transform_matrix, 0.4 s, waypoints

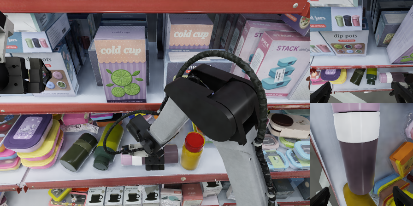R 320 -22 123, 45 -7 -89, 89 0 45, 93. L 269 271 514, 83 -1 -55, -2 -100 0, 93. Camera -86 3 757, 73 -3 -68, -3 -100 1
right matrix: 0.038 0.890 0.453 0.320 0.997 -0.004 -0.074 -0.022 -0.064 0.455 -0.888 0.123; gripper: 0.093
left matrix: 0.554 -0.015 0.832 0.269 -0.007 -1.000 -0.013 0.271 0.832 0.002 -0.554 0.514; gripper: 0.093

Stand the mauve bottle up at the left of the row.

right matrix: 0.029 0.893 0.449 0.323 0.994 0.021 -0.106 -0.017 -0.104 0.449 -0.887 0.107
left matrix: 0.554 -0.015 0.832 0.269 -0.007 -1.000 -0.014 0.270 0.833 0.002 -0.554 0.514
